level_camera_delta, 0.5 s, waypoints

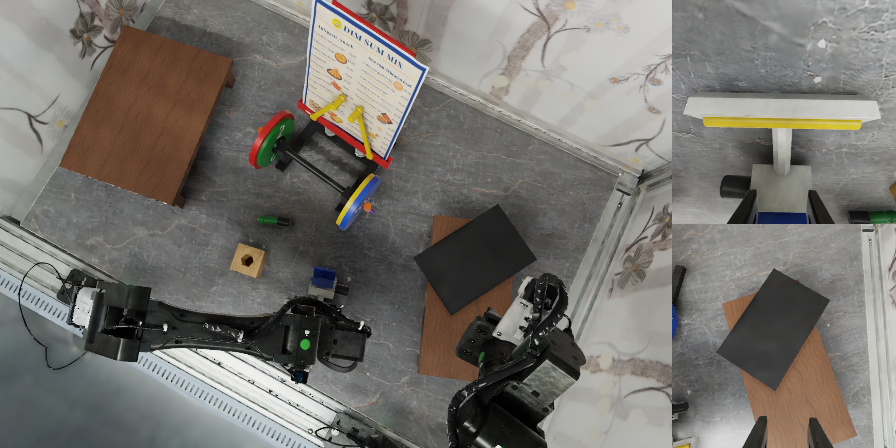R 233 730 -11, 25 82 51, 90 0 -44, 25. L -44 958 4, 6 97 23, -98 1 20, 31. Camera 1022, -1 98 18, 100 1 0

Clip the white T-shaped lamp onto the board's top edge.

R499499499501500499501 L501503501500500500501
